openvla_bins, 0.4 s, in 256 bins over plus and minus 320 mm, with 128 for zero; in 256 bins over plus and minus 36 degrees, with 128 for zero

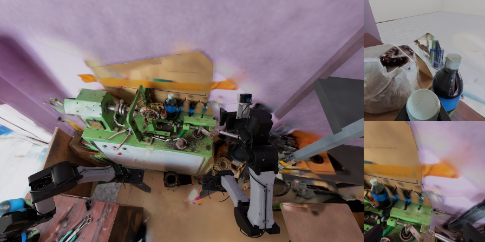R 213 -49 635, -10 -62 78, 99 -7 7, 93. L -781 515 620, -82 57 -11, -56 -72 40, 27. Camera 1033, 2 -51 -86

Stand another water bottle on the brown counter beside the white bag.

128 128 128 128 128 128 252 128 128 127 123 121 132 168
